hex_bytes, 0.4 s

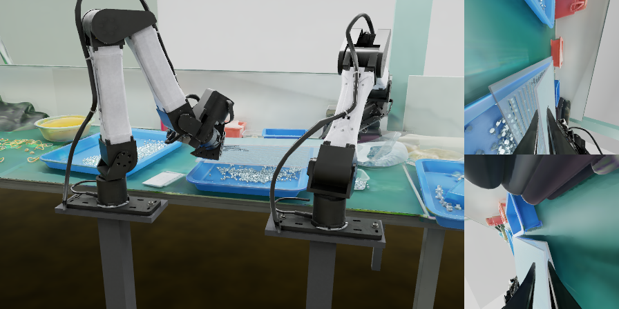R 275 360 1274, -66 60 45, 47 80 -37, 16. L -45 337 1151, 13 40 91, 17 -91 38, 10. Camera 418, 0 30 95, 100 0 0

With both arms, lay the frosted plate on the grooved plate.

8097FF8007F580E7F2DC880B8168067F68097FEE9D
